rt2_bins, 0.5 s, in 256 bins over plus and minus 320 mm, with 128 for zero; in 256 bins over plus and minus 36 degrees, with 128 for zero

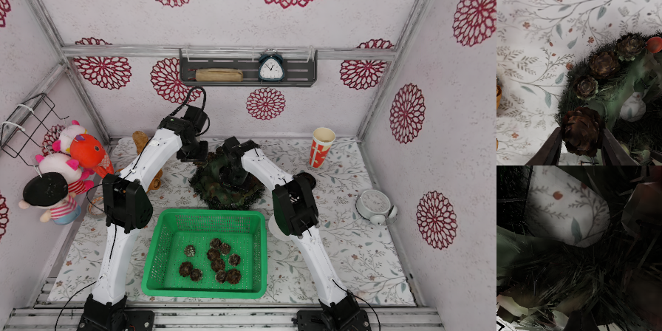R 428 0 49, 4 27 -96, -23 -93 -27, 0. L 512 122 141, 38 -2 -93, -2 -100 2, 36. Camera -140 -56 873, 65 -1 -76, 0 -100 1

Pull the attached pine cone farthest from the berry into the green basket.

0 128 128 128 128 128 128 255 128 128 128 128 128 128 254
